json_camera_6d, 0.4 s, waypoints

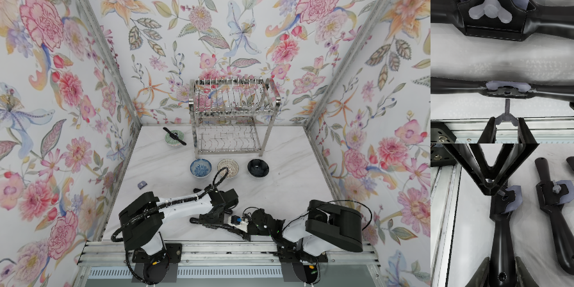R 70 380 816, -84 20 50, 17 -78 60, 26. L -18 357 789, -4 70 71, 99 12 -6, 24. Camera 887, 1 -62 -78
{"right": {"position": [0.070, 0.380, 0.816], "rotation": [-0.513, -0.594, -0.619, 0.171, -0.778, 0.605], "gripper": 0.026}, "left": {"position": [-0.018, 0.357, 0.789], "rotation": [0.130, -0.701, 0.701, 0.991, 0.122, -0.062], "gripper": 0.024}}

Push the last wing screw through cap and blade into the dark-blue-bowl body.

{"right": {"position": [0.070, 0.380, 0.816], "rotation": [-0.513, -0.593, -0.621, 0.170, -0.779, 0.604], "gripper": 0.000}, "left": {"position": [-0.019, 0.356, 0.791], "rotation": [0.127, -0.701, 0.701, 0.991, 0.122, -0.057], "gripper": 0.011}}
